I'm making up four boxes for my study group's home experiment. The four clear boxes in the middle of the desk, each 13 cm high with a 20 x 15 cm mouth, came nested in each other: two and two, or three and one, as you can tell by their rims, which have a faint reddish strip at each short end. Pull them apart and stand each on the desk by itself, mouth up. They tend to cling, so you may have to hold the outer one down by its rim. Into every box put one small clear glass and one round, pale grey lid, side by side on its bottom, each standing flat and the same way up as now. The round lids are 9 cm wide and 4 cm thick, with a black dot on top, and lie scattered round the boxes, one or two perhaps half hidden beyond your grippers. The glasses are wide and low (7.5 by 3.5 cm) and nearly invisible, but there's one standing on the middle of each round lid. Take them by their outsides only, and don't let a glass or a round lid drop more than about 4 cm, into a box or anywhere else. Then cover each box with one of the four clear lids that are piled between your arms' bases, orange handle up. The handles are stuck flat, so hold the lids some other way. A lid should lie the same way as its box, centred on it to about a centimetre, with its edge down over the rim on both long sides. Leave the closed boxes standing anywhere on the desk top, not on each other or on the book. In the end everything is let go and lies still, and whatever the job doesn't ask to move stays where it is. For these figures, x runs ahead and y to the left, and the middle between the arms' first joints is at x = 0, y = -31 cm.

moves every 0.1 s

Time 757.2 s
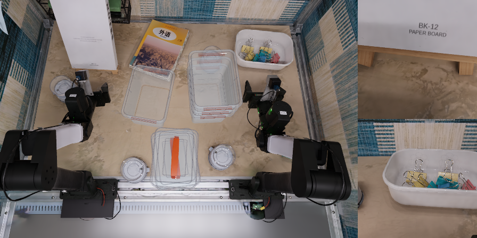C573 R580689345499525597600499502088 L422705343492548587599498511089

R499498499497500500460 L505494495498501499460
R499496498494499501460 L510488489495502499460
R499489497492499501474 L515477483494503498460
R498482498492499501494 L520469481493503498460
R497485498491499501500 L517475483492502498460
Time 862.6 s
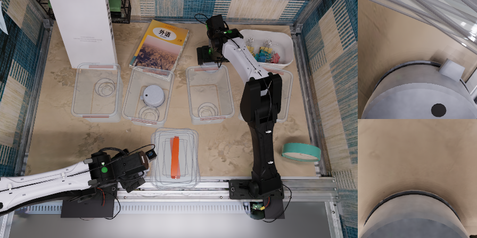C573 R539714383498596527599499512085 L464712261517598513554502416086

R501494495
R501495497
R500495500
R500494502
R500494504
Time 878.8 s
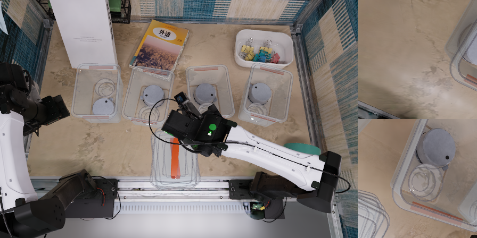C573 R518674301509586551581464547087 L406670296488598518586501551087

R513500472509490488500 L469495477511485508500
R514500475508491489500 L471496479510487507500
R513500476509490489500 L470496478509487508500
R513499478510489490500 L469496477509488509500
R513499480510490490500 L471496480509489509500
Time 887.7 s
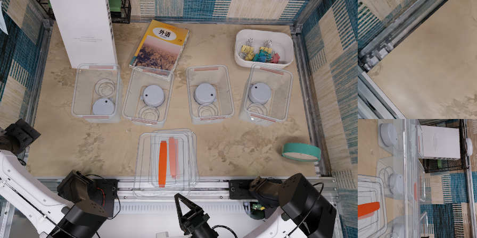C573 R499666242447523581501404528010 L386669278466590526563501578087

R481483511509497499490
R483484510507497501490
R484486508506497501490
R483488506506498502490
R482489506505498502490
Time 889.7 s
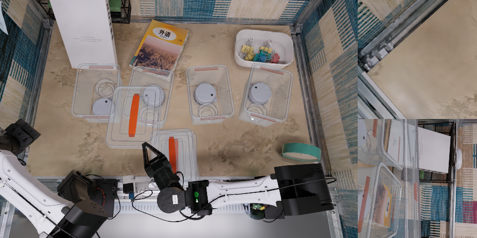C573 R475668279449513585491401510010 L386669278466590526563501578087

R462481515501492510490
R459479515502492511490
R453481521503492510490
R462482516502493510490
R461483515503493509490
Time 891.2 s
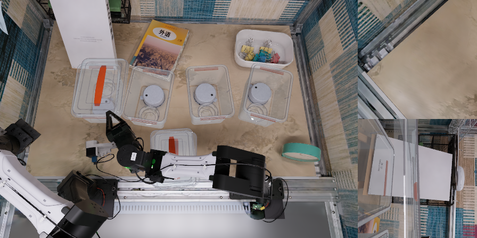C573 R446670303449508586491400504010 L386669278466590526563501578087

R477491503503495509490
R479491503502495509490
R481489502502495509490
R481486501502495510490
R481486501503495510490
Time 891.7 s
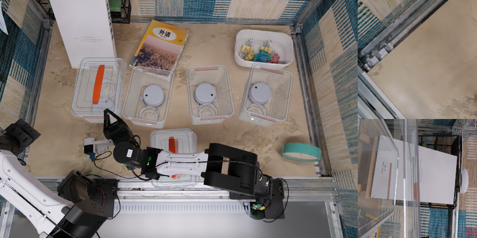C573 R443673306450508586490401504010 L386669278466590526563501578087

R481487501503495510490
R483487500503495510490
R484485499502495510490
R485482497502495510490
R486480497502495510490
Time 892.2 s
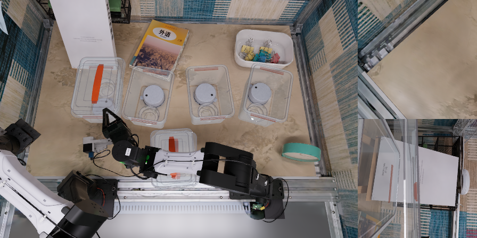C573 R442674307450508586490401504010 L386669278466590526563501578087

R486482497502495510490
R487483496502495509490
R489484497502495509490
R493488497502497507490
R496492498501498505490
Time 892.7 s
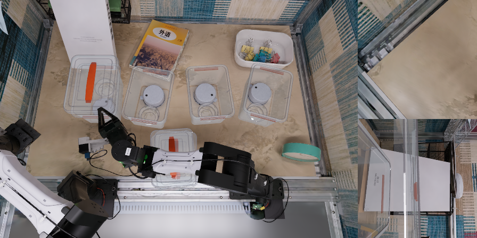C573 R439671306446503584497400502010 L386669278466590526563501578087

R498495500
R500498500
hold
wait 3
R501507500
R501513500
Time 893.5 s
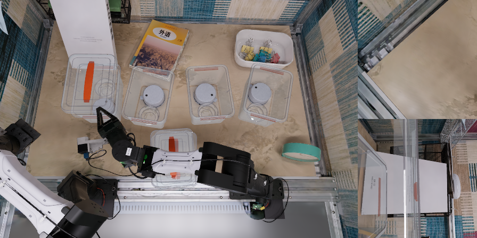C573 R438670306445501584500400501010 L386669278466590526563501578087

R501519500
R501524500499500499490
R502521500
R503520500
R504518500498500499490
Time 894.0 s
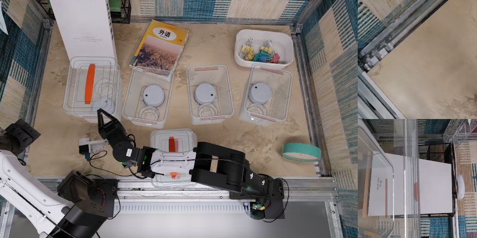C573 R437674306445501584500400501010 L386669278466590526563501578087

R504519500
R504520500498500498490
R504521500
R504521499
R504521499
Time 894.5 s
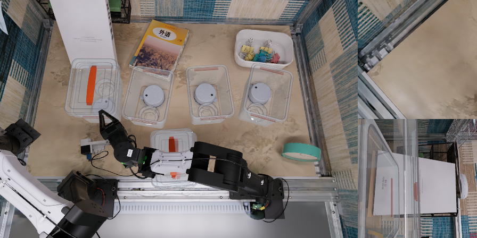C573 R438678306445502584499400502010 L386669278466590526563501578087

R503518499
R504514499
R504512499
R504510499
R504510499
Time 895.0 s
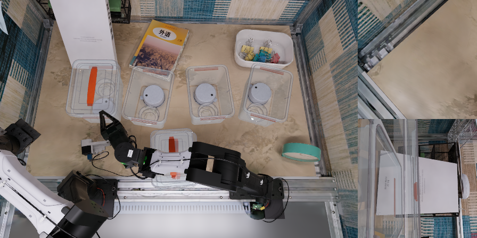C573 R438679306445502584500400502010 L386669278466590526563501578087

R504511499
R503510500
R501506500
R500503500
hold
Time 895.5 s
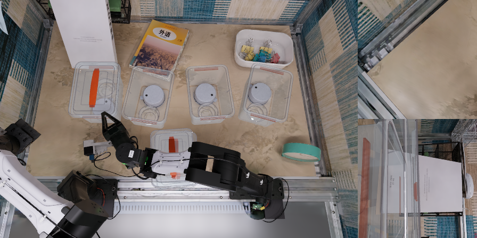C573 R438681306445503584499400503010 L386669278466590526563501578087

hold
hold
R500501500500500499540 L500500500500500500495
R500500500500500499540 L500500500500500500495
R500501500500500499540 L500500500500500500490
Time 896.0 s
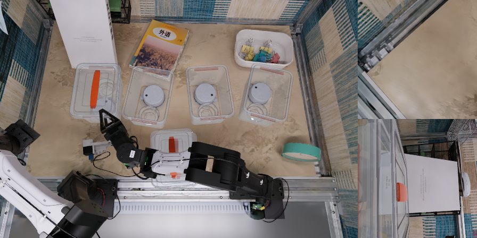C573 R438679306445500584503400502050 L386669278466590526563501578081

R500507500499500496514 L500500500500500500490
R500510500499500494508 L500500500500500500490
R500513500499500492500 L500500500500500500490
R500513500499500492500 L500500500500500500490
R500512500499500493500 L500500500500500500490
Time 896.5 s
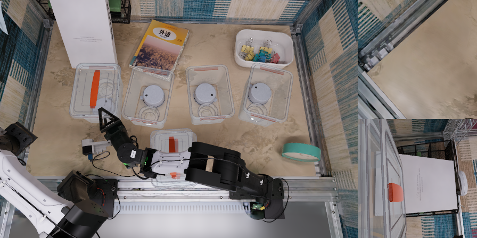C573 R438678306445499584505400502060 L386669278466590526563501578061

R500512500499500493500 L500500500500500500490
R500512500499500494500 L500500500500500500490
R501511500499500495500 L500500500500500500490
L500500500500500500490
R500489501501500506500 L500500500499500500492
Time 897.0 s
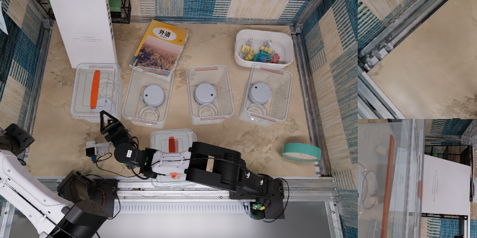C573 R439685306445509583491401505061 L386669278466590526563501578043

R499485501501500508500
R499485500501500508500
R499485500501500508500
R499487500501500507500
R499489500501500506500
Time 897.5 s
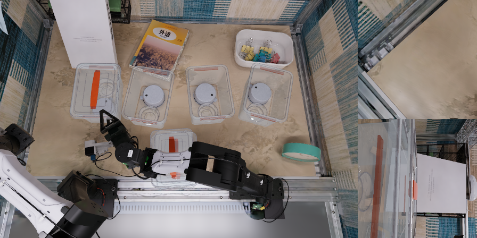C573 R439683306445506583495400504061 L386669278467591526563501578041

R499493500501500504500
R499496500
hold
hold
R499503500
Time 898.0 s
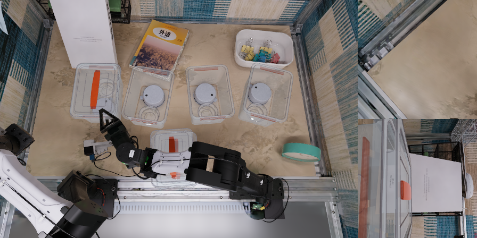C573 R439681306445503584499400503061 L386669278467591525563501578041

R499504500
R500504493
R500503487
R503500479498501499500
R506500473497501498500
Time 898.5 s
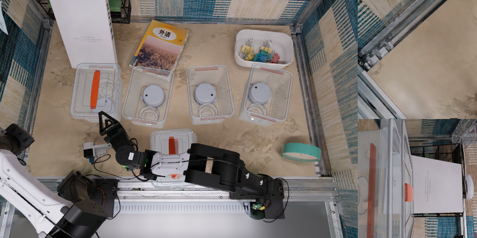C573 R438683303444504583498400504061 L386669278467591525563501578041

R519492480492504496500
R531479490488508495500
R541463503486511496500 L509502502500502503500
R544455509486512498500 L518504504499504505500
R539469508488510497500 L520506503499504505500
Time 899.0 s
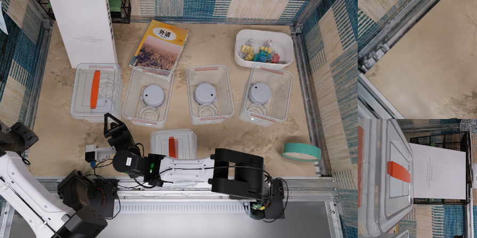C573 R447672299450516585498401517061 L390669280465589528567503574041

R543486508488511494500 L525512501498505506500
R546495508487511491500 L529516501497505507500
R547494508488511492500 L532517502497507508500
R553488507489512495500 L528516499497504508500
R556486505490513496500 L521514496498501508500
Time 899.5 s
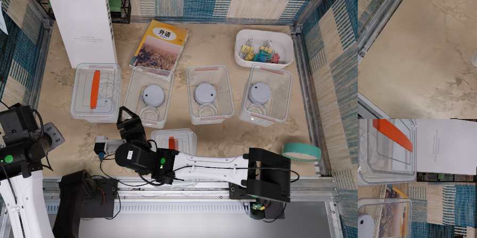C573 R460668302460530587497405531061 L405672283463586536580509560041

R559489503491514496500 L518514495497500508500
R549493501493512496500 L510512494498497507500
R550497500494512496500 L508510493498497507500
R554500499494513496500 L508511493499498508500
R561499499494514496500 L513512494498502509500
